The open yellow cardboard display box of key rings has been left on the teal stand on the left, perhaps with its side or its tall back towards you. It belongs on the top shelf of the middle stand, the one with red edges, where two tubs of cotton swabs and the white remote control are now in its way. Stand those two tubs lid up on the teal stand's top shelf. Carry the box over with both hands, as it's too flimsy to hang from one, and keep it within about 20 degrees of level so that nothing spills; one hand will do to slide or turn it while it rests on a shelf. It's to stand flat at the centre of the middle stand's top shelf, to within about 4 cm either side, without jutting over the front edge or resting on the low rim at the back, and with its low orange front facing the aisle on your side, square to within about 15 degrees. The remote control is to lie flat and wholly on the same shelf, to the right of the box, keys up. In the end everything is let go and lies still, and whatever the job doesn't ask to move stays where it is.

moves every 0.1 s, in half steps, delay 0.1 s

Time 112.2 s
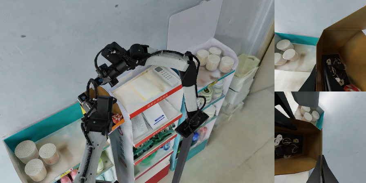C547 R450687437424564492442438553002 L445705412449555566574490566016

R565458547502498516498 L551464559510504506490
R566456544502496516498 L552462562512504505490
R566456546502496516498 L555462566514504505490
R566456544504496515498 L555464564514504505490
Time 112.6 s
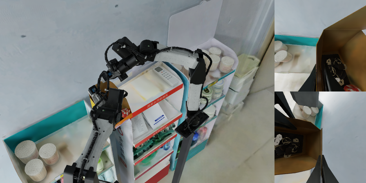C547 R460687447424565495444439556002 L454704421452556567577491563016

R568458544504496515498 L557464565514504505490
R570458545504496515498 L559464565514504505490
R570462545504496515498 L559466565513504503490
R572462545504496514498 L562468566513504503490
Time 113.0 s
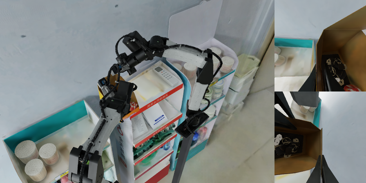C547 R470686457423564498447438558002 L462704432453556569579491560016

R574464544504496514498 L563468566513506501490
R574464542504496514498 L563468564513506501490
R576466542503496512498 L565470563513506501490
R574466542503496512498 L565470563512504499490
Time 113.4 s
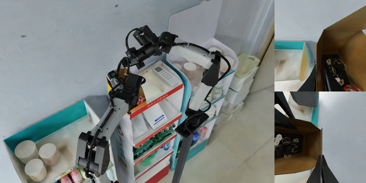C547 R480686467423563502450437560002 L471703443456555571582492557016

R568468535503494512498 L561470556512504499490
R568472535503494512498 L561474556510502499490
R566474536504492514498 L561476556510502499490
R554476525504490514498 L549478545510500499490
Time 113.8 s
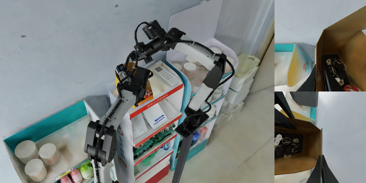C547 R490686478423563505452437561002 L480703454459555573584491554016

R550478526503488512498 L547480545510498499490
R550480530503488512498 L548482547510498499490
R550484538503486512498 L551486557510496499490
R543490538505484511498 L546492556508494500490
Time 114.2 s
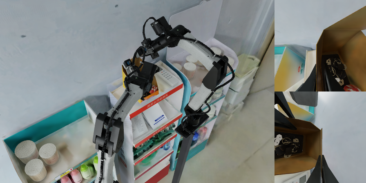C547 R498687487423563506454437562002 L488705464460554574585491552016

R532494533503480512498 L536496550508490500490
R524496529503480512498 L530498544508488500490
R514488507503480512498 L520492521508490500490
R509490495503480512498 L513492511508490500490
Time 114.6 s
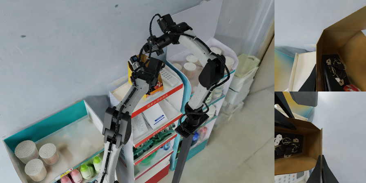C547 R504690498423563506453437562002 L494708474460554574585491553016

R506492490503482512498 L510494506508490500490
R506500490503482512498 L508502506508490500490
R501510489501484512498 L505510505506492500490
R498504486501484512498 L502506499506492500490
